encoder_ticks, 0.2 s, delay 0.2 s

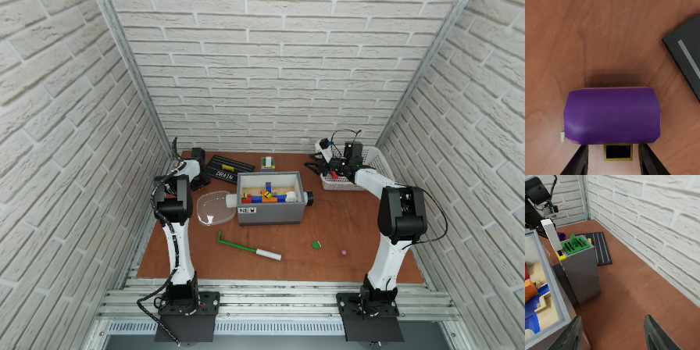R joints 3 113 82 1 -51 -24, 511 -147 209, 51 80 -32, 85 -53 0, 56. L joints 4 129 99 -43 -11 -31, 496 372 37, 28 21 -94, 60 -80 0, 45. Camera -140 71 865, 65 -1 -76, 0 -100 2
2086,3329,2979,2062,1470,1773,56,2091,3516,3177,1563,1923,1695,45

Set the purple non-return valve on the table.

2086,3329,2979,2062,1470,1773,56,2092,3530,3162,1583,1937,1704,45
